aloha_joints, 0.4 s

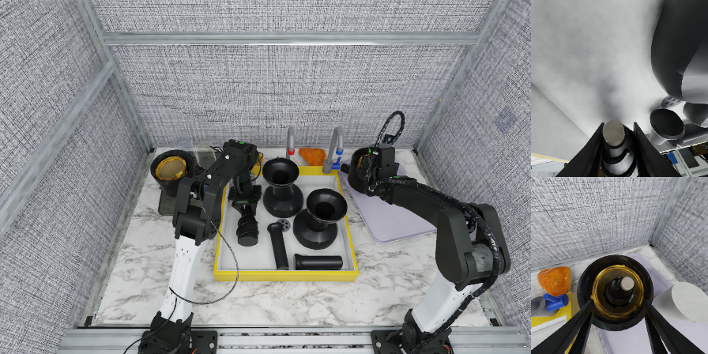R joints 9 101 67 1 26 15, 502 -299 165, 81 -32 -50, -36 -93 2, 64. L joints -19 138 122 -85 12 -12, 386 132 55, -25 -13 -96, -8 -98 16, 36. Camera -132 76 862, 64 0 -77, 0 -100 0
[-0.333, 2.413, 2.129, -1.486, 0.205, -0.215, 0.39, 0.162, 1.766, 1.168, 0.019, 0.456, 0.268, 0.68]

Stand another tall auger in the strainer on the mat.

[-0.333, 2.399, 2.147, -1.566, 0.205, -0.223, 0.00, 0.162, 1.766, 1.169, 0.019, 0.456, 0.268, 0.69]
